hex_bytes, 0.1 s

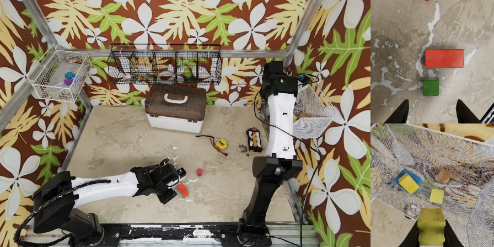R 401 536 509, 68 68 27, 40 -3 -92, 29. L -71 829 277, 29 94 20, 54 1 -84, 57. Camera 898, 0 78 62, 100 0 0

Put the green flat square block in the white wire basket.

7FF7FA806800800800FFF80A7FD7FE7F480980A65F
